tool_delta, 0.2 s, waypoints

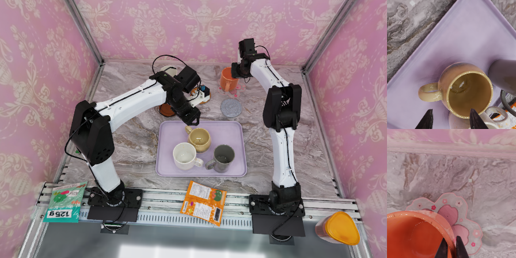R 220 749 739, -2 82 57, 100 1 3, 9. L -3 684 429, 36 93 5, 62 -20 -76, 39. Camera 841, 0 87 49, 100 0 0

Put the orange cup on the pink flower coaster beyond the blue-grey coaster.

R502515504496501503491 L480538507491492510501
